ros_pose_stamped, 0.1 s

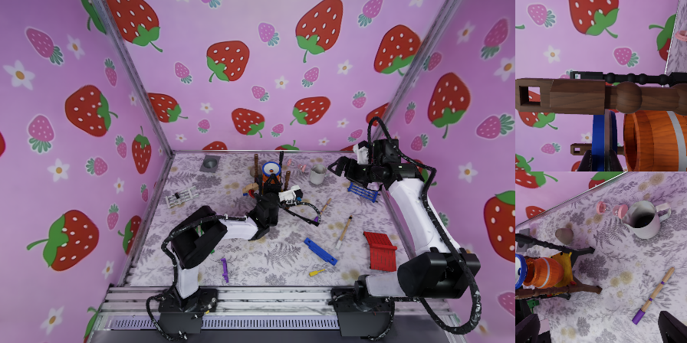R 373 -250 279, 60 39 -69, -4 -85 -52, 93. L 397 -4 219, 99 -11 0, 0 -1 -100, 12. Camera -124 55 882, 64 0 -77, 0 -100 -1
right_pose: {position: {x: 0.3726, y: -0.2502, z: 0.2791}, orientation: {x: -0.914, y: 0.103, z: -0.302, w: 0.249}}
right_gripper: {position: 0.0934}
left_pose: {position: {x: 0.3968, y: -0.0041, z: 0.2185}, orientation: {x: -0.472, y: 0.524, z: -0.529, w: 0.472}}
left_gripper: {position: 0.0124}

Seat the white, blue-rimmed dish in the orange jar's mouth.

right_gripper: {position: 0.0939}
left_pose: {position: {x: 0.3955, y: -0.0023, z: 0.2091}, orientation: {x: -0.472, y: 0.526, z: -0.526, w: 0.472}}
left_gripper: {position: 0.0000}
